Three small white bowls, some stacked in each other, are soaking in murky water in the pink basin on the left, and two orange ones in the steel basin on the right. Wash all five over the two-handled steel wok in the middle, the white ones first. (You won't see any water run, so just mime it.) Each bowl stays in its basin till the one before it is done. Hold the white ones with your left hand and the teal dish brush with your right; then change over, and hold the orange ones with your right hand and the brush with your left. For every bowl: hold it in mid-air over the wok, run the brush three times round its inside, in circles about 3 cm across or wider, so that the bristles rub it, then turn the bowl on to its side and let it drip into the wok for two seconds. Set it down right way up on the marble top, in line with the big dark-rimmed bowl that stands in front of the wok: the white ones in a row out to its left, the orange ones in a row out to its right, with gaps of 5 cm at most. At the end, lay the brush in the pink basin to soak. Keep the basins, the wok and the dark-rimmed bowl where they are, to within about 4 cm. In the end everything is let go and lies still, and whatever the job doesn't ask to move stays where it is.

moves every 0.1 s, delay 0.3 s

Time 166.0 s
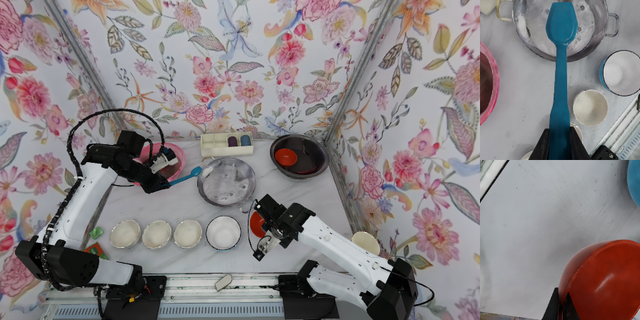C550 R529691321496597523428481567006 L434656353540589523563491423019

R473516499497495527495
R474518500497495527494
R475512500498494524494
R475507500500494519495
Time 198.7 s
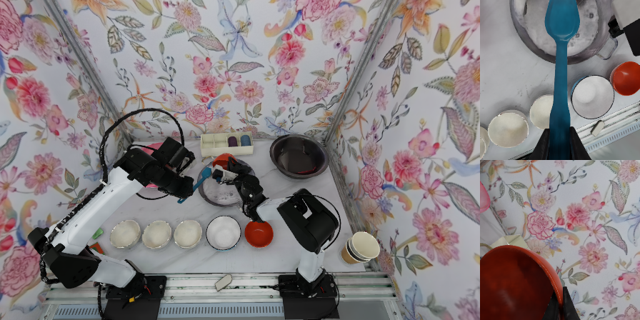C550 R488662389460489591555417514005 L455656344525594524591485462019

hold
hold
hold
hold
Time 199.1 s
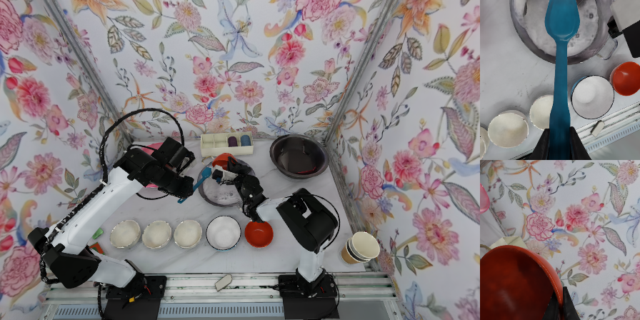C550 R488662389459488590555417514005 L455656344525594524591485462019

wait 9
R509501493495501502495 L492503513503497500490
R519501485491502505495 L484506525506495500490
R528500478487504507495 L476508536508492501490
R524491483491504507495 L482503529508495501490
R525487483491505509495 L481502529509495501490
R527495481488505509495 L478504530509494502490
R533503477484506509495 L470508534509492503490
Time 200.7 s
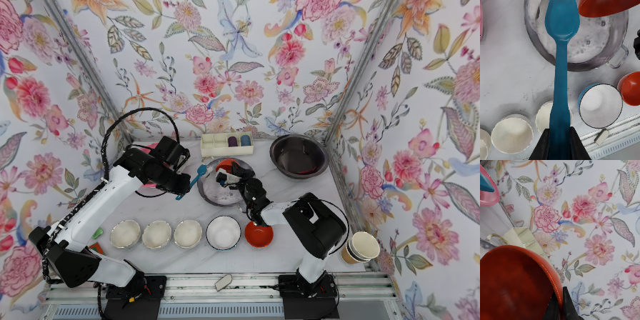C550 R493664384460496592556420520005 L450659350524593527594486468019

R535501476484506509495 L468507536510491503490
R534502476483506510495 L469507537510491504490
R534506476482506509495 L469507538510491504490
R533511475481506509495 L469507539509491504490
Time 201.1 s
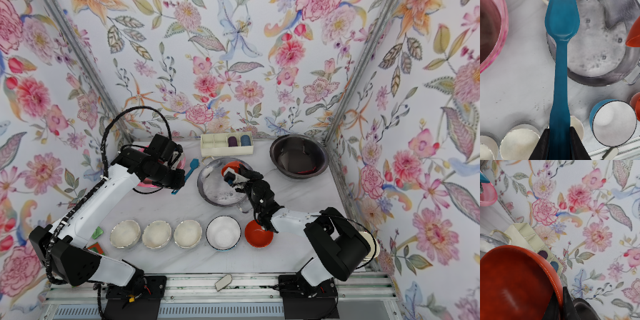C550 R501661378464502593563427526005 L443662358520592534596488476019

R534514474480506508495 L468511540509490504490
R533516474479506507495 L469513539508490505490
R533517473479506507495 L468514539508490505490
R532517472479505508495 L468512540508490505490
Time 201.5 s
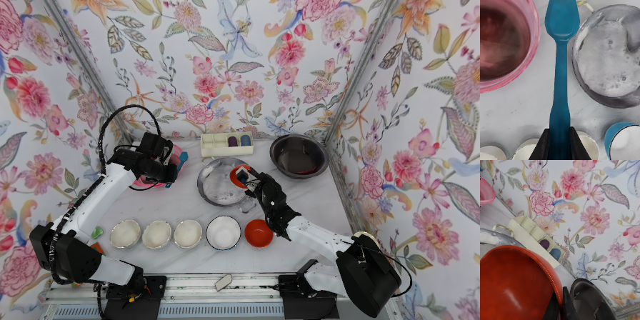C550 R511658371469510594572438531005 L433665368515589542599491486019

R530516472479504508495 L467511540508490504490
R529514471479504508495 L466512539508490505490
R528511470479503509495 L466513538508489505490
R526506471481503509495 L467512537507490505490
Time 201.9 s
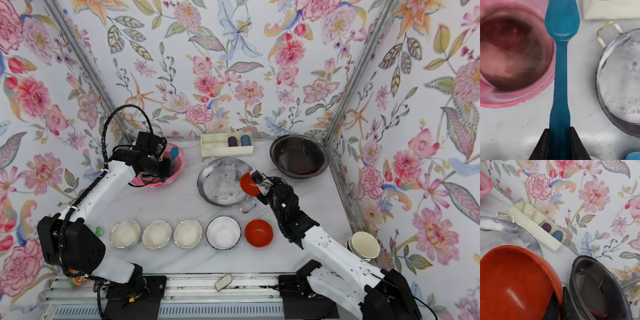C550 R522659364474523594579449534005 L424670378507588548600493497019

R526506470481503510495 L466513537507489505490
R524509469480502510495 L465513537507489505490
R521512469480501510495 L466511536507489505490
R517515468480500510495 L465510537507489504490
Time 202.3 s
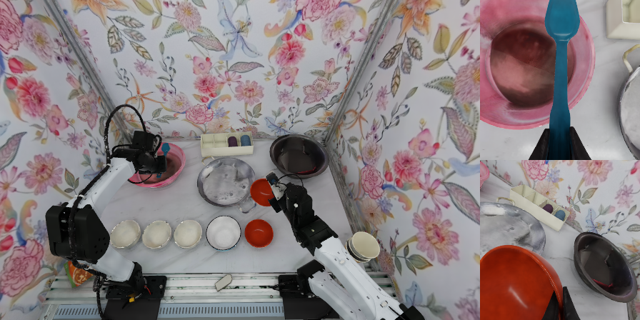C550 R533662357478537590585462537005 L414675387500585552600496507019

R514518468479498511495 L464510538507488504490
R511518469480498511495 L465506538508488504490
R509522467479497513495 L475497530508491504490
R506526464478495514495 L485490522508494503490
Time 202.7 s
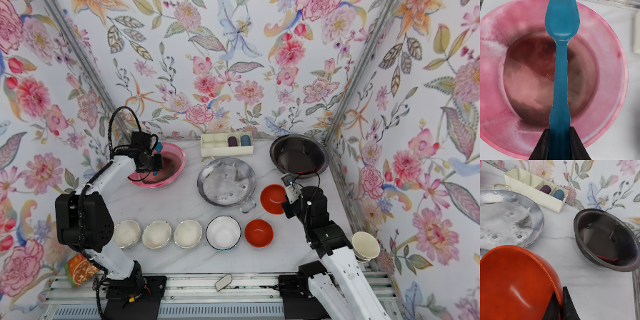C550 R542665350480550584590476536005 L405682396492585553599499516019

R500520469483494512495 L492486516507497502490
R499523472484494511495 L494487513506497502490
R497526474485493512495 L494488512505497502490
R499523478487494510495 L494489511505497502490
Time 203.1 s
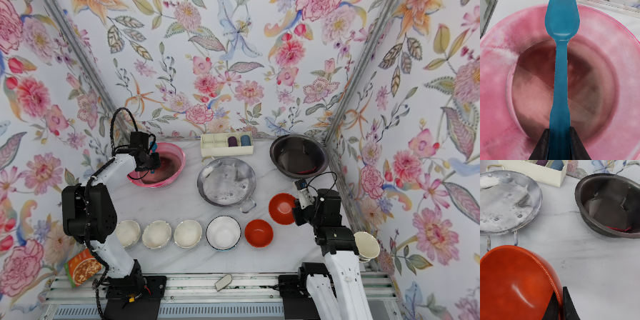C550 R551672343479563575594493532005 L399686401487583554597500523019

R500531480485496510495 L495492509504498502490
R500538479484496510495 L496497505
R500538480484498510495 L497501502
R503539480483500511495 L498501501
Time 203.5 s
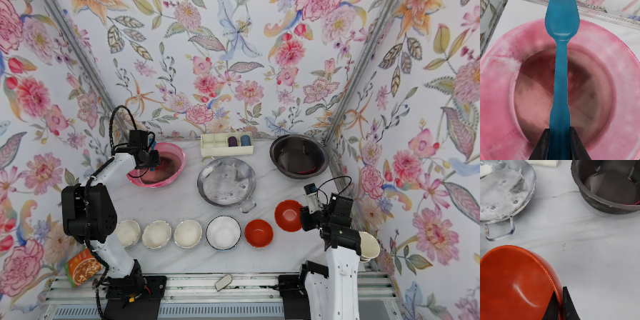C550 R556678339476569568595504529005 L398683403486581557597500524019

R502538481483501512495
R500535482485500512495
R495535484485500512495
R490530488489499511495
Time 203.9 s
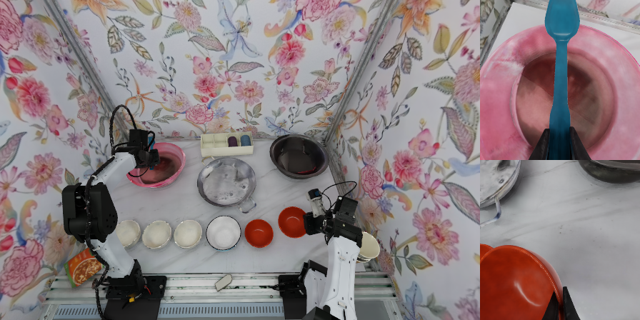C550 R561689336475577558596514523005 L398683404485580558597501525019

R488526491491500511495
R489522492492500510495
R489515493493500509495
R488512492495500508495
